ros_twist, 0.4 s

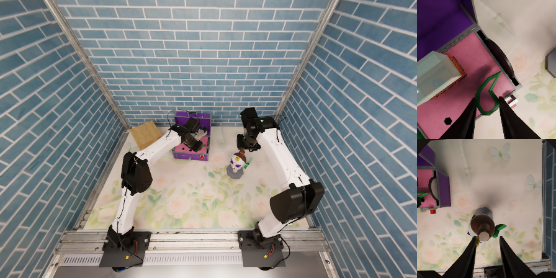R 363 -251 237, 33 -5 -94, -9 -100 3, 39. L 455 -4 112, 32 -28 -91, -64 -77 1, 36. Camera -54 -58 801, 64 -1 -77, -1 -100 1

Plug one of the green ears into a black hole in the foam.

right_twist: {linear: {x: 0.000, y: -0.004, z: -0.002}, angular: {x: 0.04, y: -0.02, z: 0.26}}
right_gripper: {position: 0.039}
left_twist: {linear: {x: 0.000, y: 0.000, z: 0.000}, angular: {x: 0.00, y: 0.00, z: 0.00}}
left_gripper: {position: 0.025}
